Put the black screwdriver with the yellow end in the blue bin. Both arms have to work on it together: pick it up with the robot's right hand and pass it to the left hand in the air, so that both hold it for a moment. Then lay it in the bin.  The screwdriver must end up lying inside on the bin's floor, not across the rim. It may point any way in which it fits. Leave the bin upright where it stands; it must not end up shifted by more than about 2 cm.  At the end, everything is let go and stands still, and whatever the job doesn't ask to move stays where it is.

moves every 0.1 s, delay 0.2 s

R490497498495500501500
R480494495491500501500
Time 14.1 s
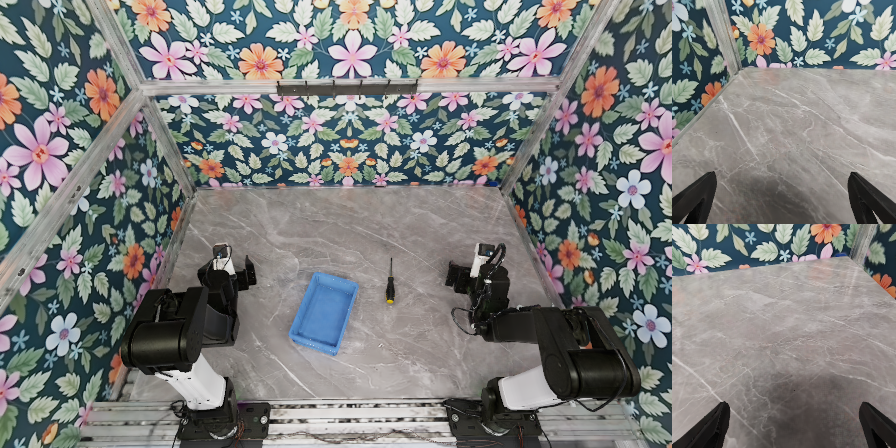C551 R593705368512545589599503485094 L423700372482526595598507517093

R468488494486500502491
R464483494483502502491
R475491492483504502495
R477501486479505501494
R476508481476505500494
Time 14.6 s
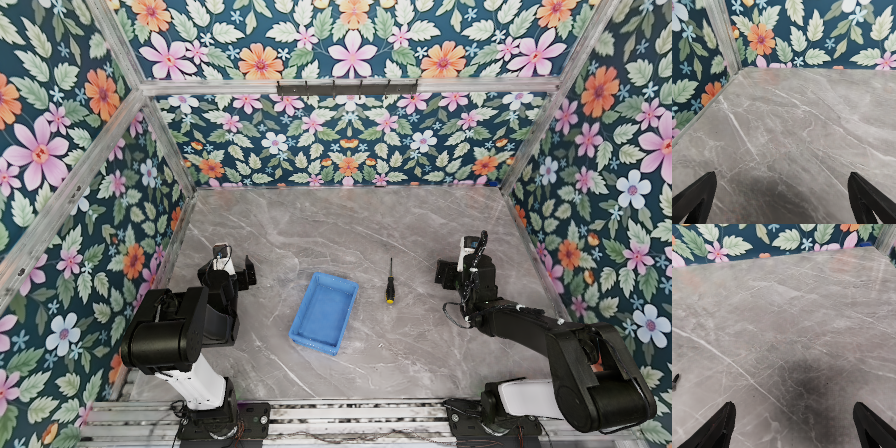C551 R578699368506555583600504491085 L423700372482526595598507517093

R477504484479505500500
R472503485479504500494
R472508483477505500494
R474509483479505500500
R472507483479505500494
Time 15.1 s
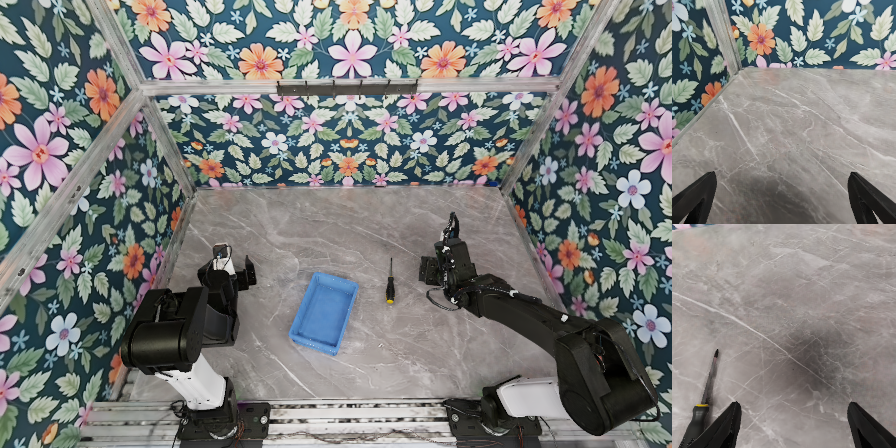C551 R567699364505572569599503490075 L423700372482526595598507517093

R472507482478505499494
R474506484480505499500
R473509483479504499494
R475513481479504500494
R475514482479503500500
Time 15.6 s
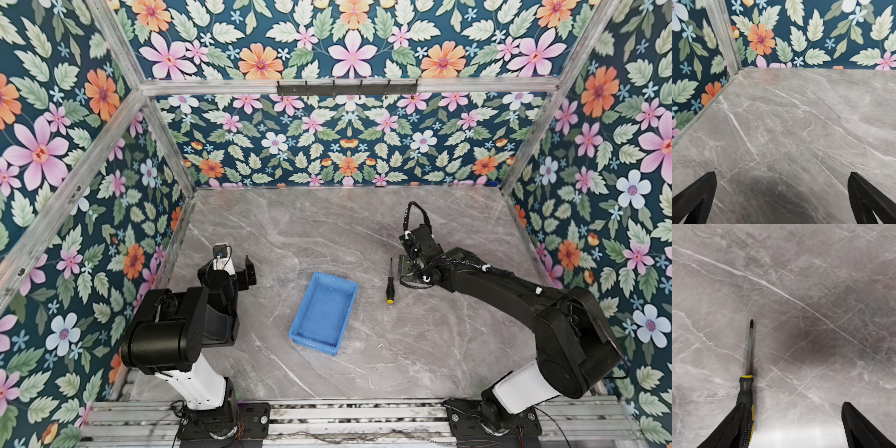C551 R552701361504587549599502488066 L423700372482526595598507517093

R485510484484502500500
R489509485486502500495
R491509487488502500495
R488509489489501500500
R488510490489501499500
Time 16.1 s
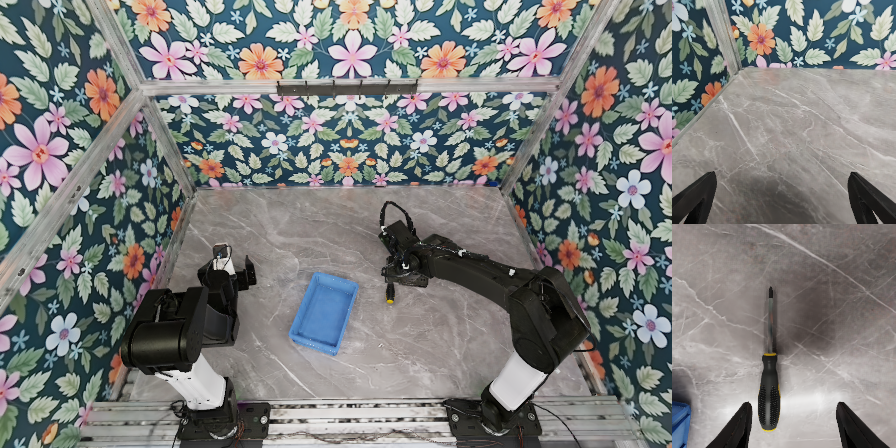C551 R544705358504594534599501487059 L423700372482526595598507517093

R490507490490501499500
R493505492492501499500
R494505491493501499500
R494506491492501499500
R493506492492500499500
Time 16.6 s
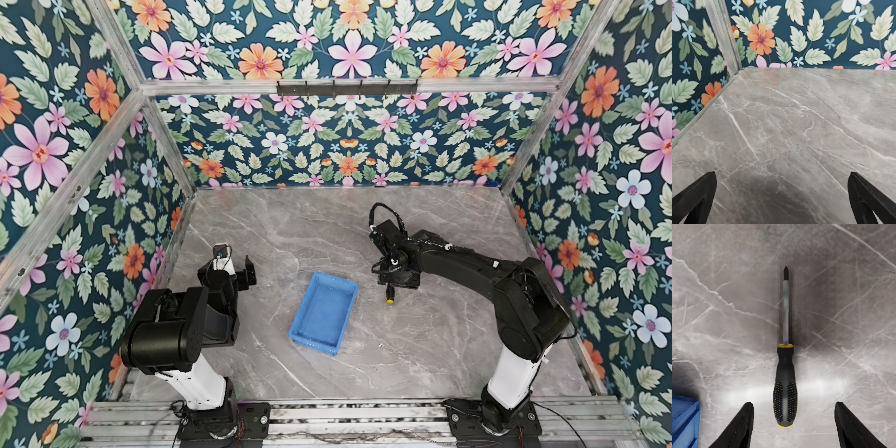C551 R539708356503597526599501486058 L423700372482526595598507517093

R495505493493500499500
R498503493495501499500
R500501493496501498500
R500501494496501498500
R501501494496500498500
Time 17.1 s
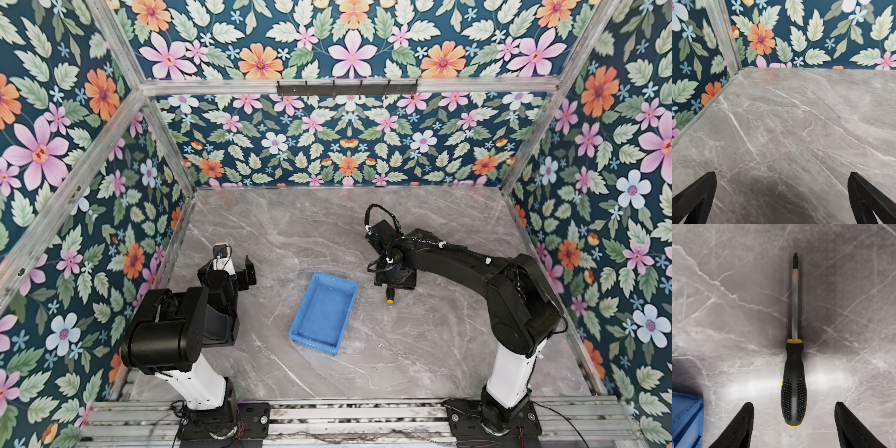C551 R537709356502598522599501486058 L423700372482526595598507517093

R501501495497500498500
R501501495497500498500
R501501496
R501500498
hold
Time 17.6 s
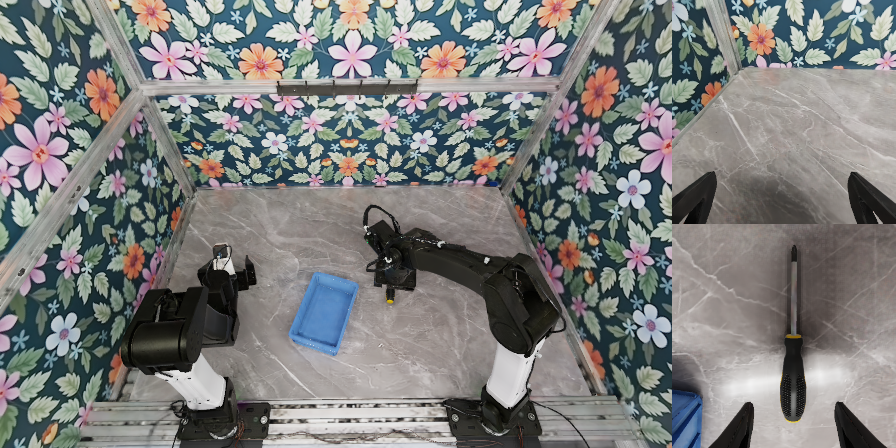C551 R537709355503598520599500486058 L423700372482526595598507517093

hold
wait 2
R499505497
R499510493
R499517491
R500521490
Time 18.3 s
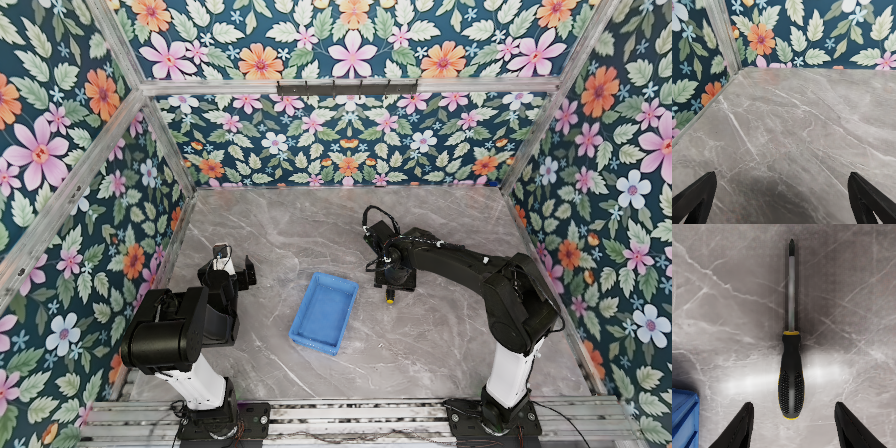C551 R538709354504598519599499486058 L423700372482526595598507517093

R500519493
R499513497
R499512499
R500513499
R501515498
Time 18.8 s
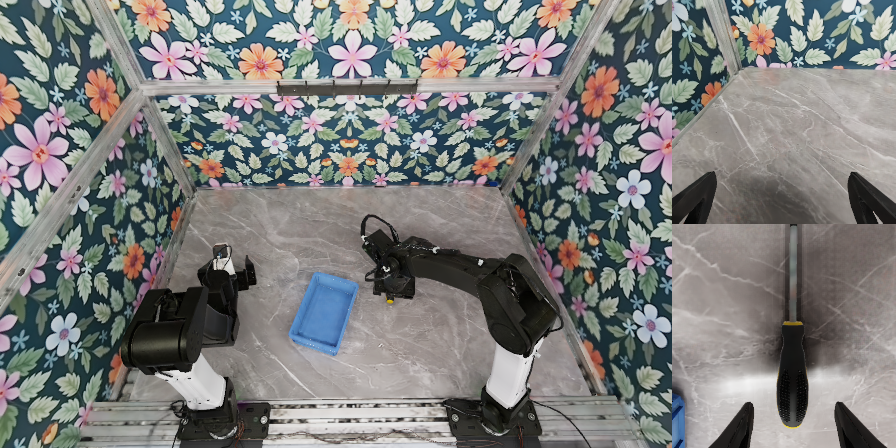C551 R537714351504598518599499486058 L423700372482526595598507517093

R502516497
R502513497
R501512498
R501512498
R502511497
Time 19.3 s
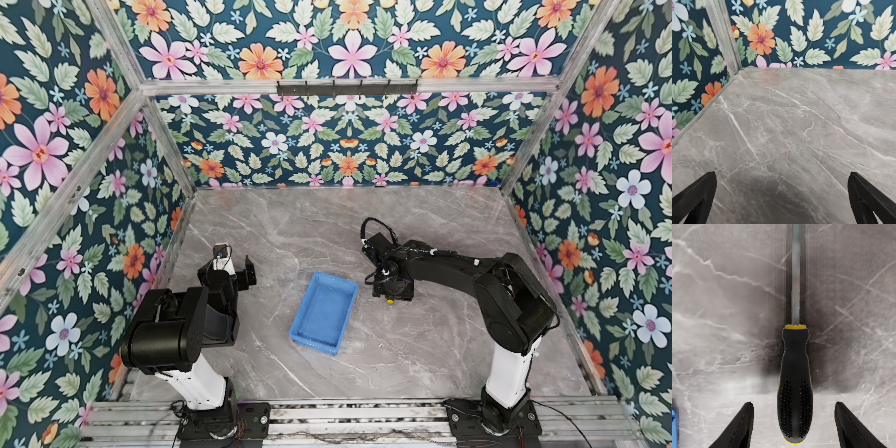C551 R537717351504598519599499486058 L423700372482526595598507517093

R502509497
R502507497
R502507497
R502507497
R502507497
R502505497
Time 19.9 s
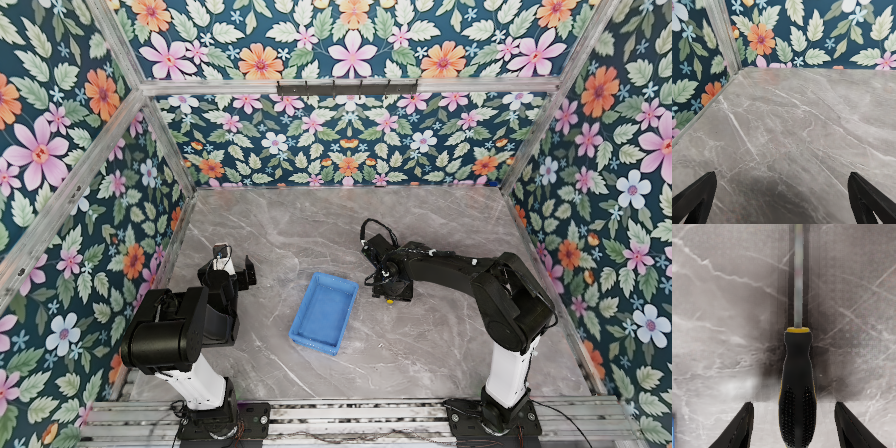C551 R537719351503598519599499486058 L423700372482526595598507517093

R501503499
hold
hold
hold
R502500500500501500460
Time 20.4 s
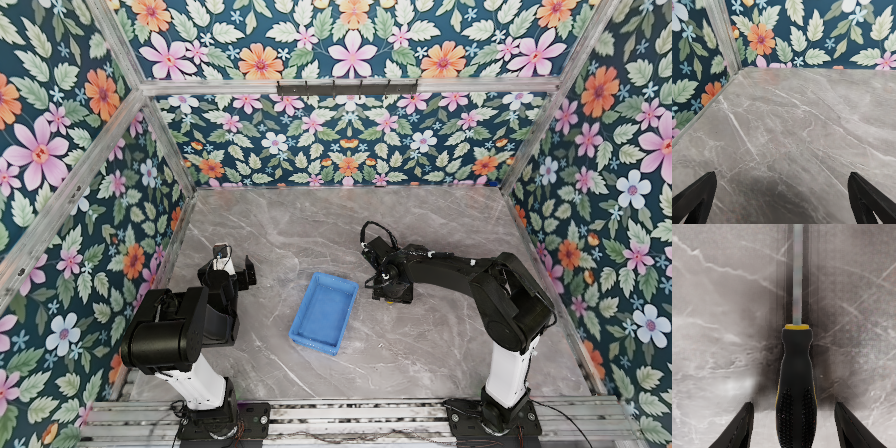C551 R537720351503598519599499486058 L423700372482526595598507517093

R501500500500501500460
R501500500500501500461
R501499500500500500476
R501499500500500500477
R501499500500500500477
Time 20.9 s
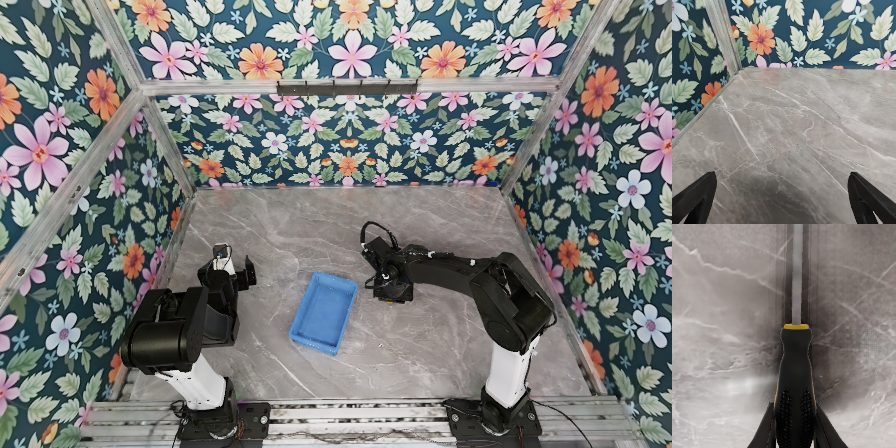C551 R537720351503598519599499486024 L423700372482526595598507517093

R501488500 L505495496497502497500
R501478500 L511490491494503494500
R497464498501500503490 L519481486490505490493
R492451497502499507490 L525478482486507487493
R482444495504499515490 L530484478480509484491
R473443491504498521490 L532491474475510483495
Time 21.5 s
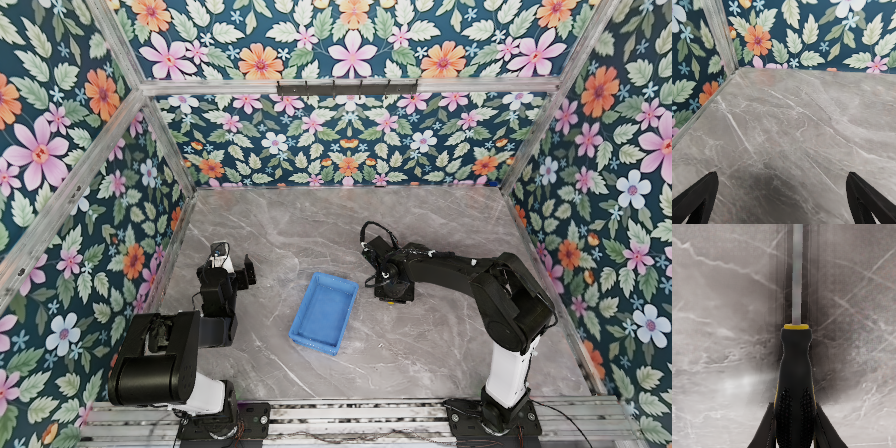C551 R538718349505598517599498486024 L425694370486529595599503514089

R467450486504497525490 L533498470471510482493
R463456483503497528490 L534500467469510482495
R461461481503497529490 L534499465469510481492
R459462482503496531490 L535495464471510481494
R456463484504496532490 L536495462472510481492
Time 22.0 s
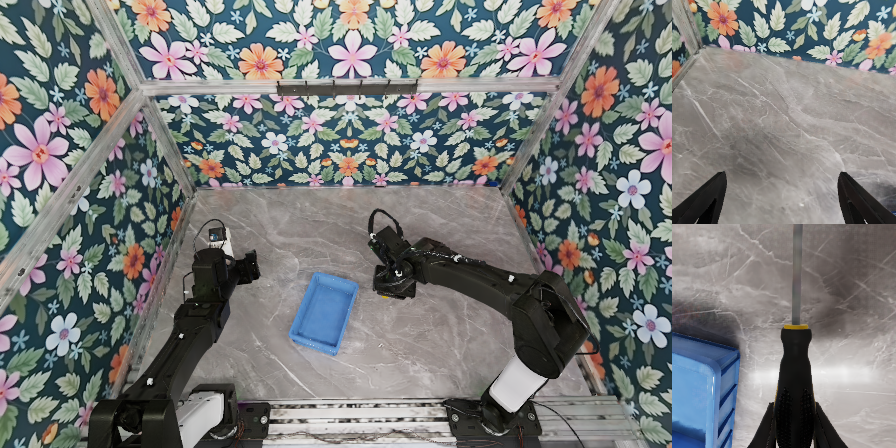C551 R530702345483596521597520487024 L437681364504548588599485503078

R453463485505496533490 L538495460474510481495
R450467484506496534490 L540498458475510481493
R448470484506496535490 L541500458475510481495
R446472484507497536490 L541500458476510481493
R444470486508497537490 L541498459477510481495
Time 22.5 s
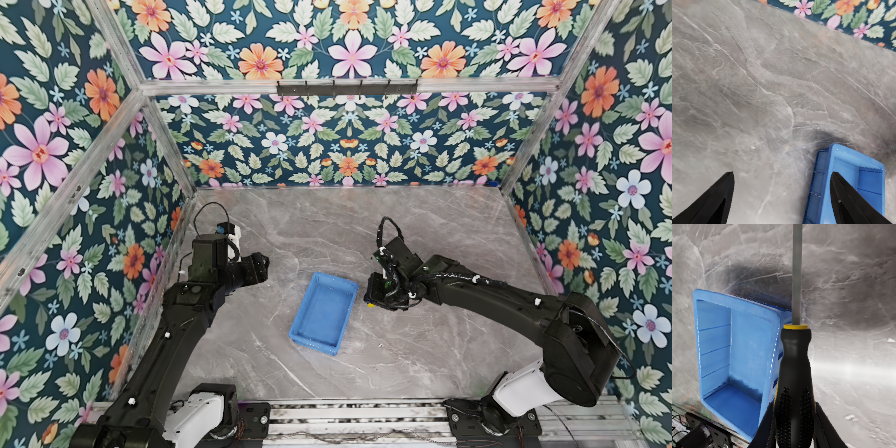C551 R519697336455587521587547490024 L450677353527567569594465498066

R454467495508498531490 L529499470483507486500
R453462497509498532490 L530499470482506486494
R451459496510498534490 L532498469481507486495
R460463495509497529490 L527496475485506488500
R459463492508496530490 L528496475485506488495
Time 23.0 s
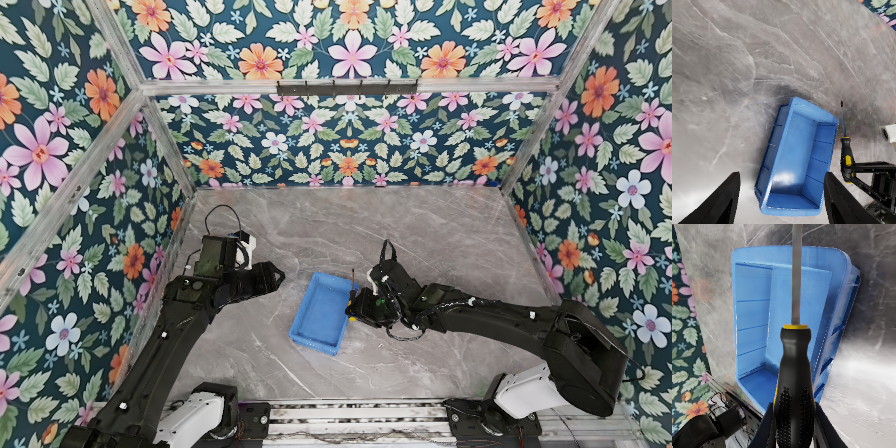C551 R505699329432570522570571491024 L464677341547574547585447499056

R456462494509497532490 L531498474484506487495
R458466493509497530490 L537503478485506487495
R463468493508497526490 L535507484487505489500
R471463500508498523490 L527508490490503491500
R477461505508499520490 L521512496493501494500
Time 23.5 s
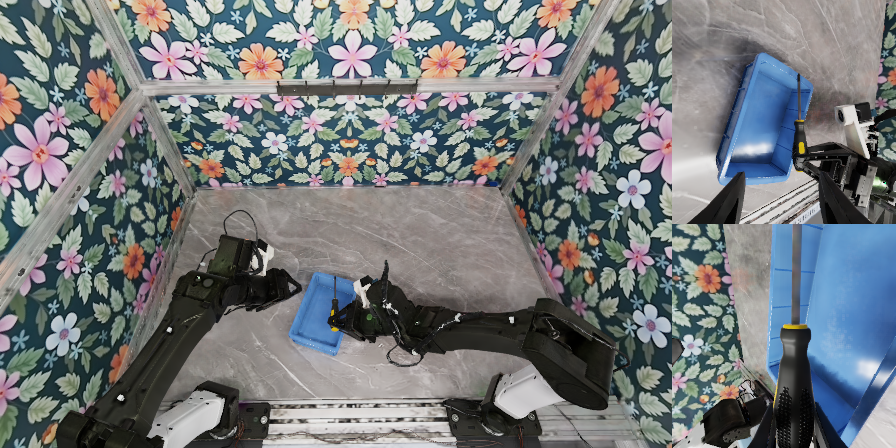C551 R495699323419555521555584493024 L474678334559574533578437501051

R483465505508499516490 L516513499495500496500
R487470503507499513490 L515512501497500497500
R489474502506498511490 L512510502498499498500
R490476501506498510490 L510509502
R490477502506498509490 L506507502
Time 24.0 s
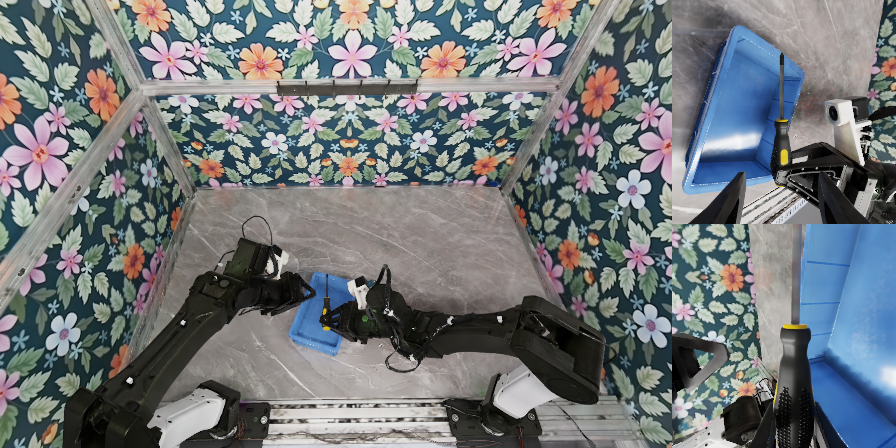C551 R490695323413545523545589495024 L481682332564572526574433504050

R492480502505499508490 L505509503
R494484501504499506490 L505509503
R495488501503499505490 L505511502
R497492501502499503490 L503509501
R498495500 L501507500
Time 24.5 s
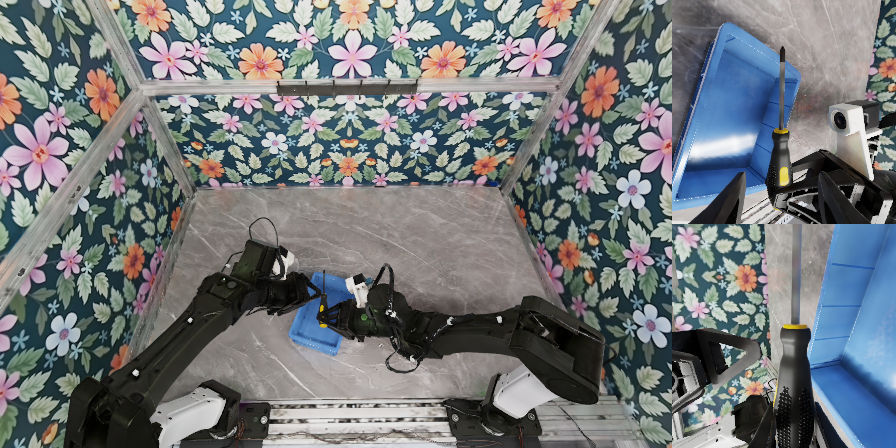C551 R489691323411538524539592499024 L484684333565571527573432504050

R499498499 L500504500
L500505499
L500505499
L499505498
L499505498
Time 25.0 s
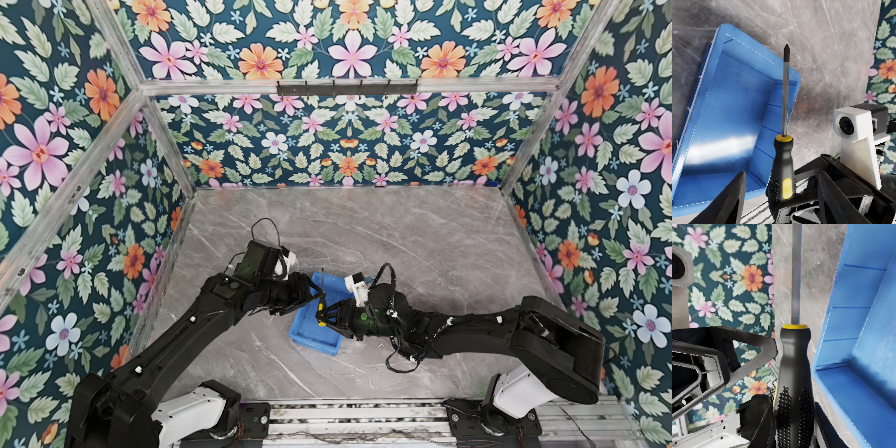C551 R488690323410536524537593500024 L485684334565571527573432504050

L499503499
hold
hold
hold
hold
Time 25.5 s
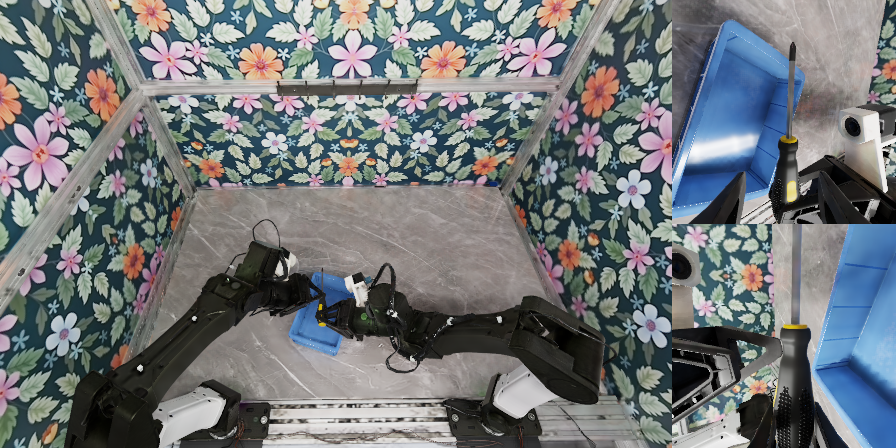C551 R488690323410536524537593500024 L485686334564572527574433505050

L505504502
L509507504
L512509506
L509506506
L507503507502499499495
L506502507502499498495
L506504506
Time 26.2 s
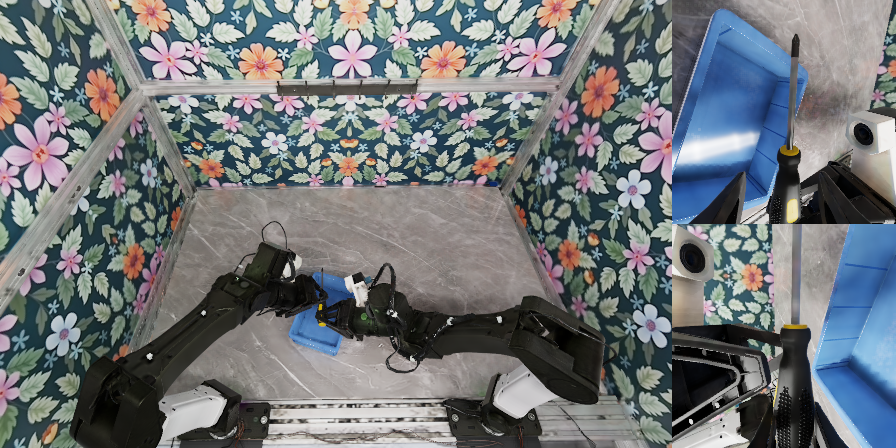C551 R488690323410536524537593500024 L488689334564573525574433506050

L507505505
L507505505
L506503505
L504501505501500499493
L503501504501500500493
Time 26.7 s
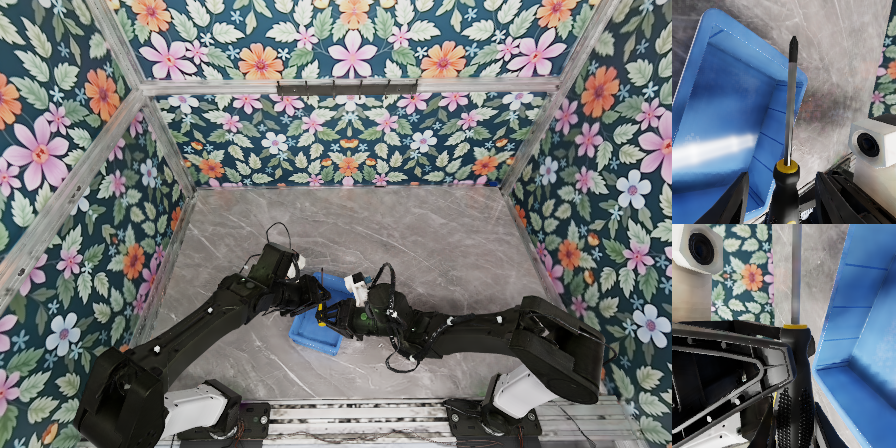C551 R488690323410536524537593500024 L490691335564573525574433506046

L502500503501500500488
L502498502502500499492
L501497503502500499495
L501497502
L501498502
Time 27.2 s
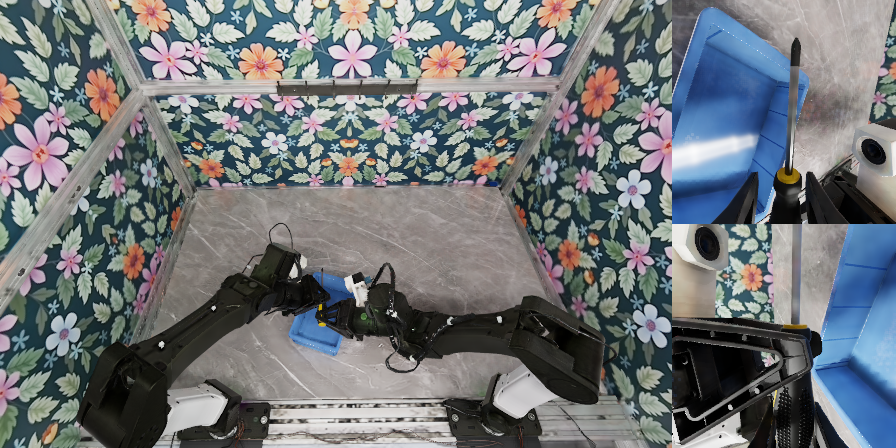C551 R488690323410536524537593500024 L491692336564573525574433506032

hold
L500499501501500500468
L500499500500500500468
L499500500500500500483
L499500500500500500483
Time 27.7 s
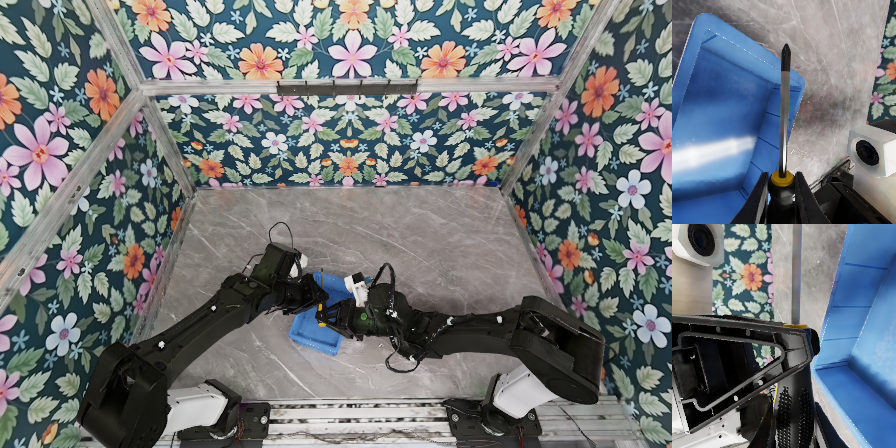C551 R488690323410536524538593500024 L491691337565572526573432505018

L499500500500499500483
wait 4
R500499501500500500533
R500499500500500500533
R500499501500500500527
L501497500
R501502500 L502497500
R501502500 L502497499
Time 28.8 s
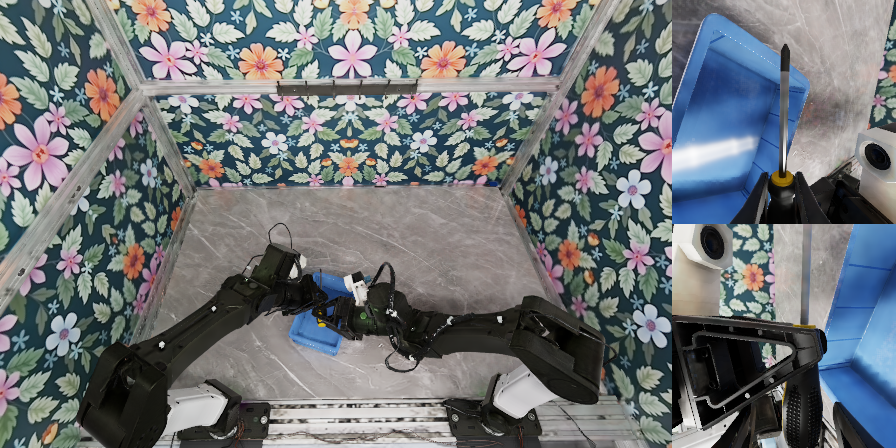C551 R488689323410536524537593500056 L491692337563573526574433506018

R512498497 L502497500
R522494494 L502497500500501500490
R535493490 L501498500499500504490
R544499488498500497500 L501499500499500507490
R539506489498500496500 L500500500499499508490
R540512487496499495500 L499502502498498512490
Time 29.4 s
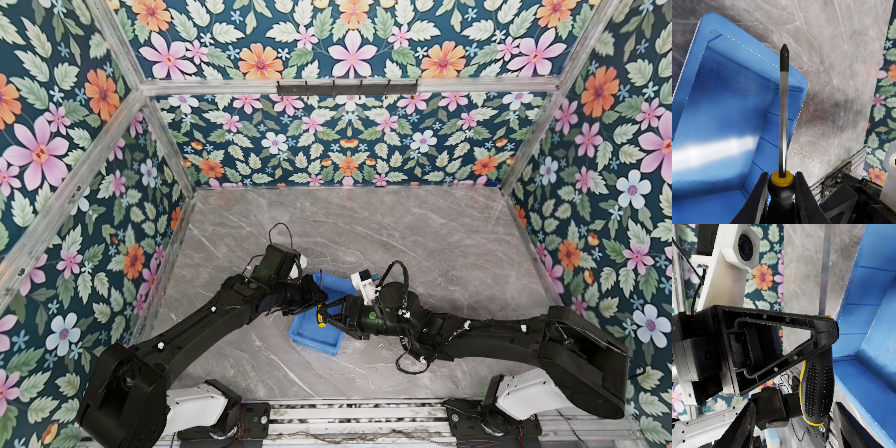C551 R495682322408531525533594503056 L491691336563573526575434506018

R541517485495499494500 L497506502496496516490
R542519486495499493500 L497507502496496517490
R542516484495498494500 L495508501495495520490
R543517484495498493500 L492510500494493524490
R533522485494498493500 L492510500495494520490
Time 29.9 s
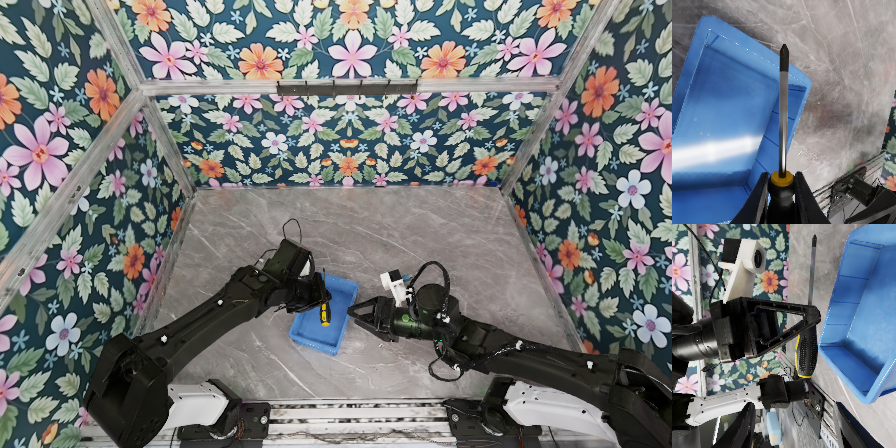C551 R510677319408529527531595505056 L493690336551582526584445506018

R525525486493497493500 L490511500495493523490
R520528487492497492500 L487512498495492526490
R515528489492497492500 L489512499494493528490
R511523492493498494500 L488513498495492528490
R505523493493498495500 L483518498495492525490
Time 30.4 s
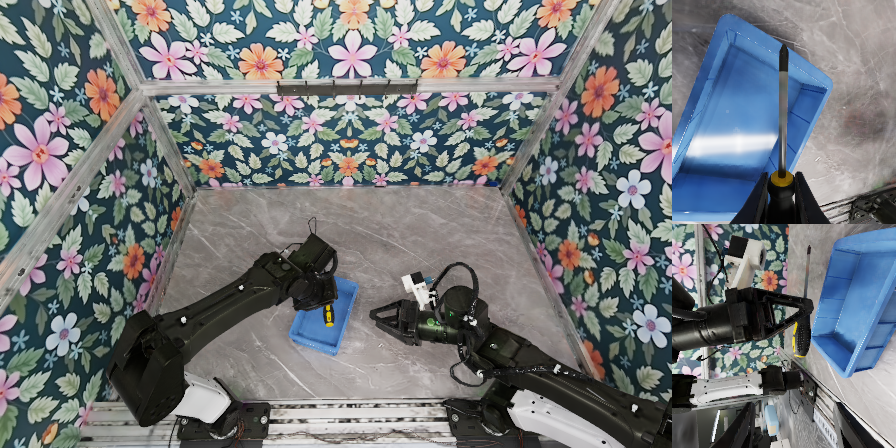C551 R520676316408530527532594505056 L495692336530593524594467512018

R503522495493499495500 L482521497496493522490
R503521496494499495500 L483526498497495516490
R503520497495499496500 L486527499498496512490
R503518497495499496500 L488530499499497509490
R502511499497500498500 L489536498498498508490
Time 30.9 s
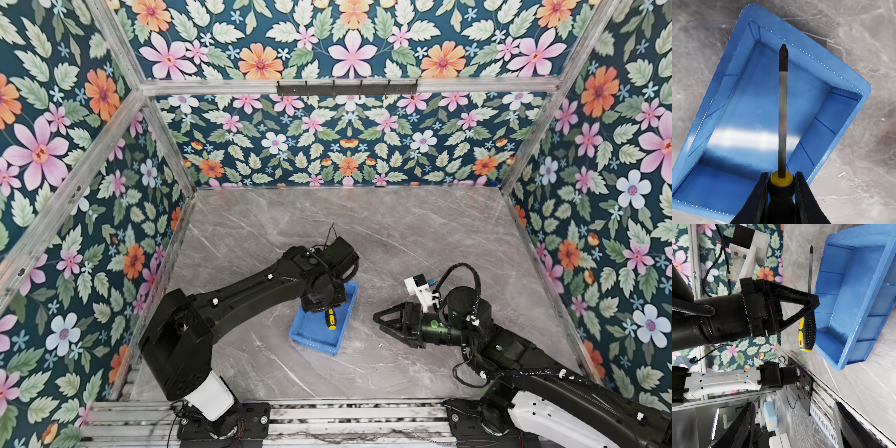C551 R521678315409532525534594504056 L493697336512597522597484517018

R500505500 L491538499498498507490
L493536501499499506490
L494530501500499505490
R500498500 L494526501500499505490
R500498501 L493523501500499505490
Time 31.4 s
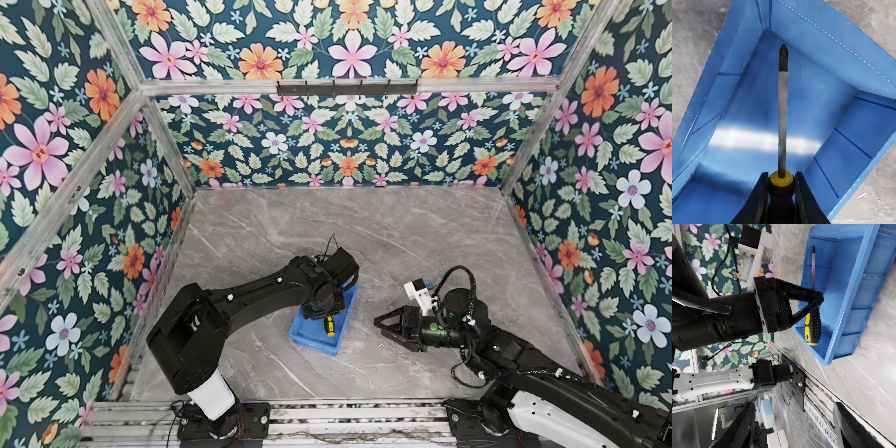C551 R522682314409536523537593500056 L492707335509597521598488518018

R499497501 L493522500499499505490
R499497501 L491521499499499506490
R499497501 L491520499498499506490
R499497501 L491520498498499506490
R500497501 L490521498498499506490
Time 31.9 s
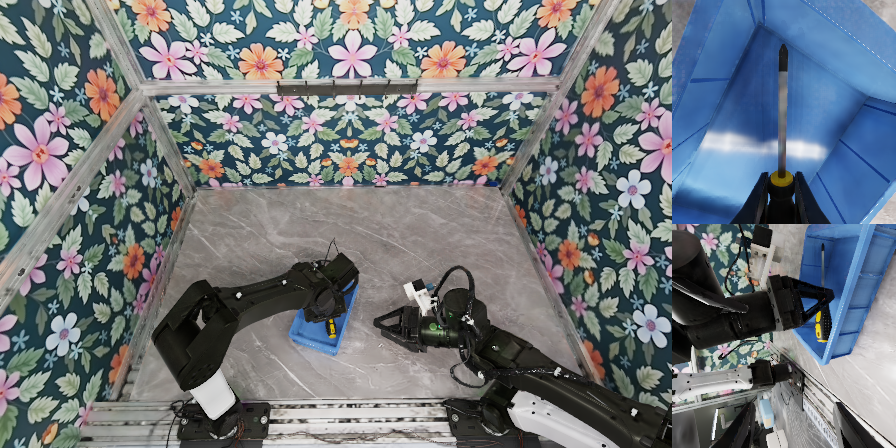C551 R522682314410536523537593500056 L493711336510597522597486518018

R500498501 L489518497498499507490
L489515497498499507490
L489512497498499506490
L489512497498499506490
L488512496498499507490
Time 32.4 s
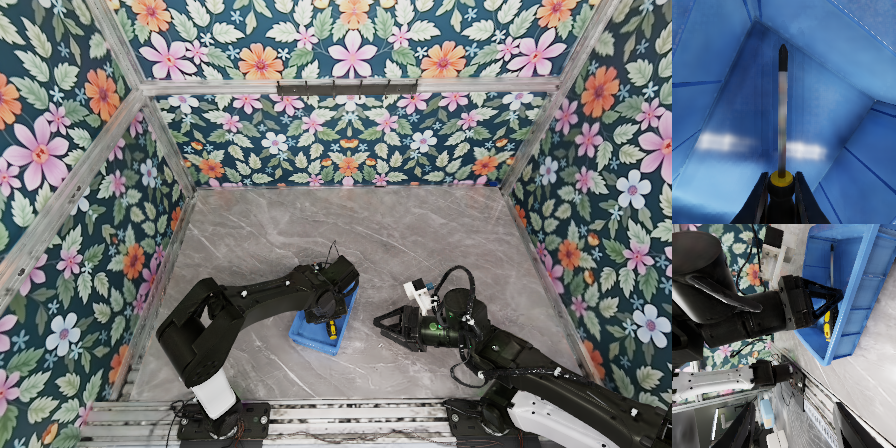C551 R522682314409536523537593501056 L493714336510597522597486518018

L488512496498499507490
L489510496498499506490
L491507496498499505490
L494503497499499503490
L497501499
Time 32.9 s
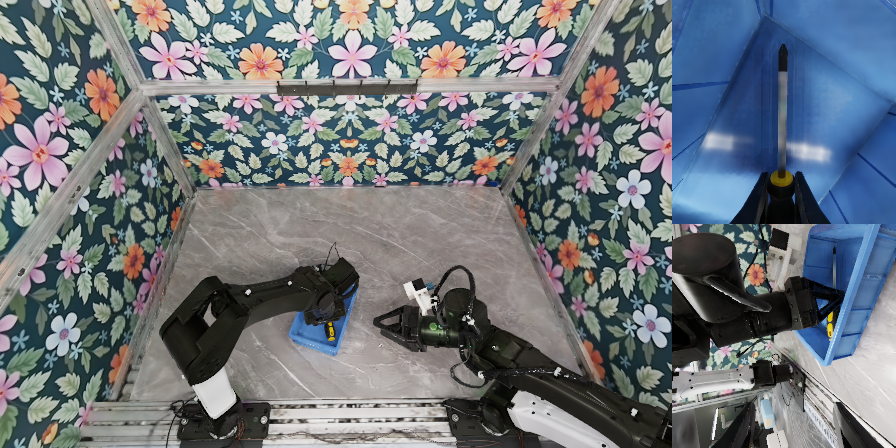C551 R522682314409535523537593501056 L492716336507597521598489518018

hold
hold
hold
hold
hold
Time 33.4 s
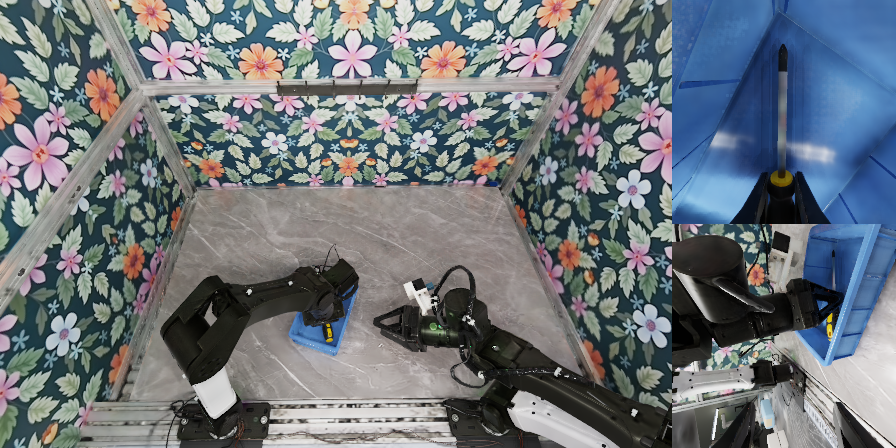C551 R522682314409535523536593501056 L491717336504598521598492519018

L501500500500500500520
L501500500500500500520
L501499500500500500517
hold
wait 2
L500482499
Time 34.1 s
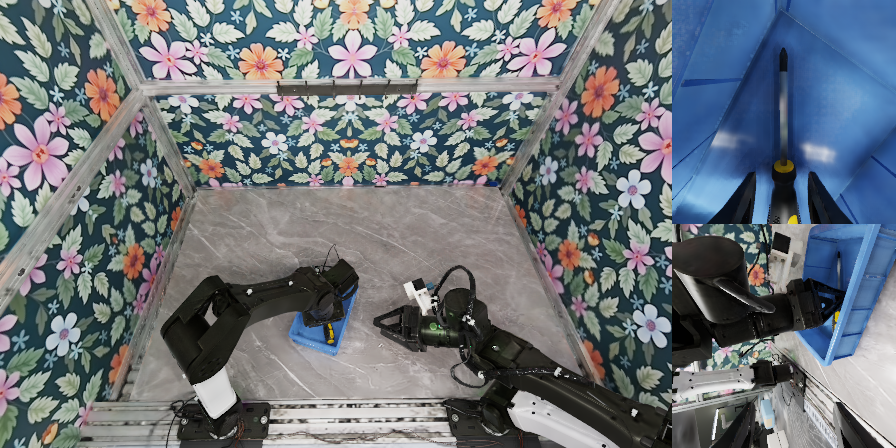C551 R522682314409535523536593501056 L490717336504598521598492520036

L499465498
L495444494
L491428490
L487433487
L484447484
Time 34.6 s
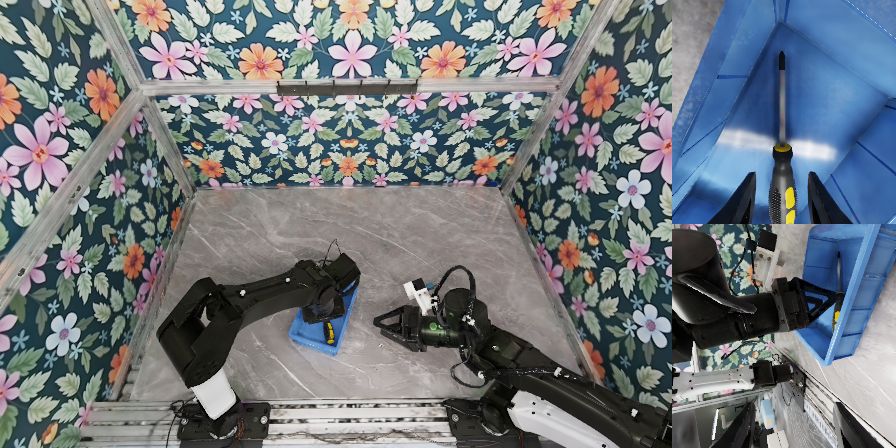C551 R522682314409535523536593501056 L490709335503598520598493519036

L485472486498500502500
L489487489497500502500
L494492494
L498492498
L500491500
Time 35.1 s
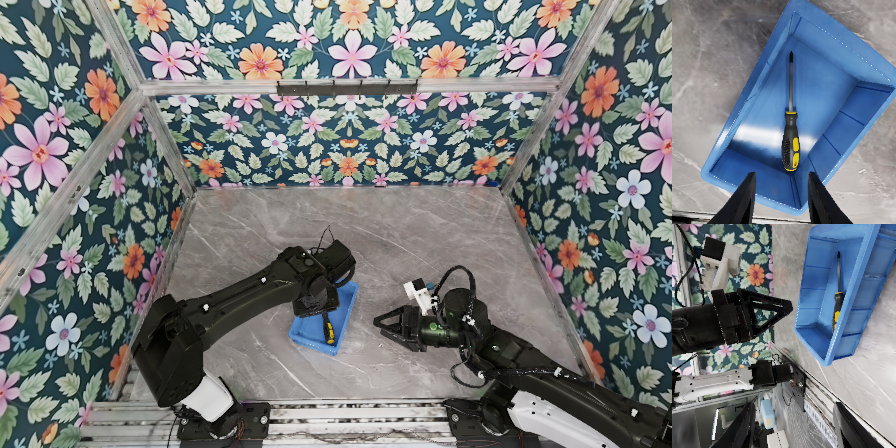C551 R522682314409535523536593501056 L487694331502598519598494519036

L501491501502500497500
L501492501502500497500
L501493501
L501496501
hold
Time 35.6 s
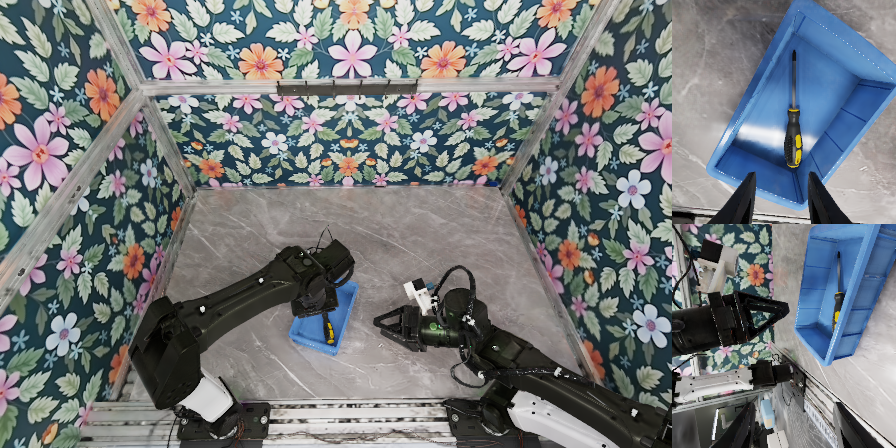C551 R522682314409535523536593501056 L486693331503598520598493519036

hold
hold
hold
hold
hold
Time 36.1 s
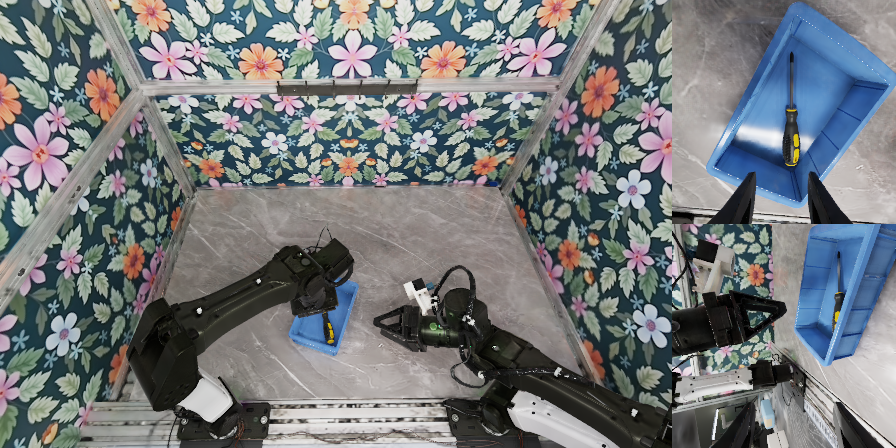C551 R522682314409535523536593501056 L487692331504598521598492519036

hold
hold
hold
hold
hold
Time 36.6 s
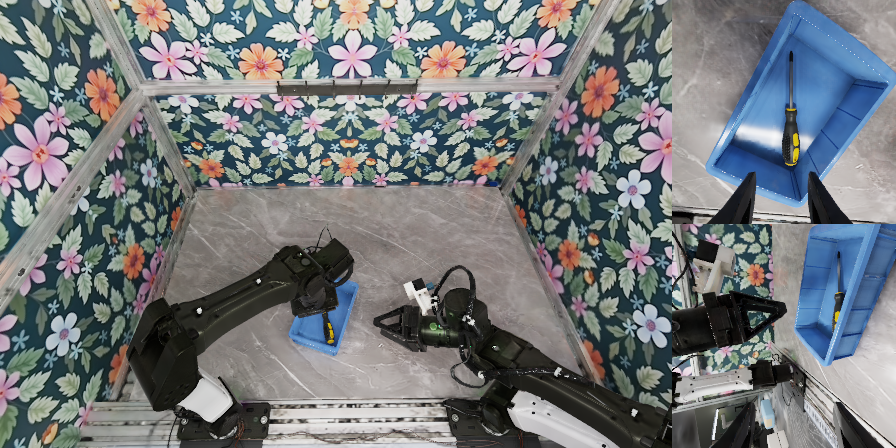C551 R522682314409535523536593501056 L487692331504598521598491519036

hold
hold
hold
hold
hold
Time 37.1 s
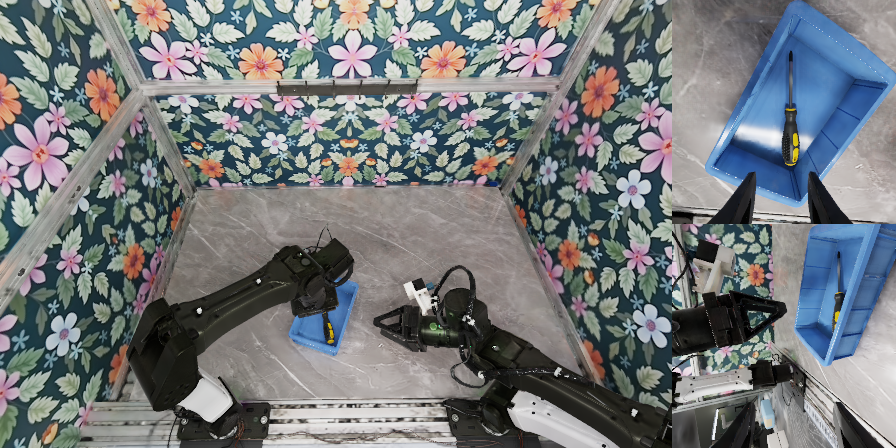C551 R522682314409535523536593501056 L487692331505598521598491519036

done
